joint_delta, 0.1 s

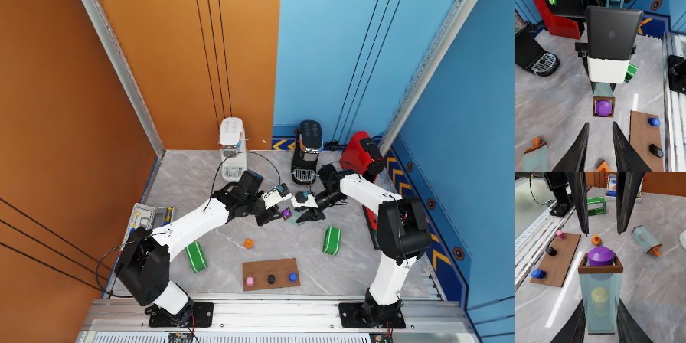R joints 16 108 79 -59 -52 -88, 299 -83 120, -20 76 -61, 97 26 0, 36. L joints -38 88 67 -26 26 24, 283 -9 177, 20 -71 -67, -96 -29 2, 31. Camera -123 59 877, 64 1 -76, 1 -100 0

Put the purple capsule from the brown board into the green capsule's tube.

R500500500500500500464 L493506488541513499499
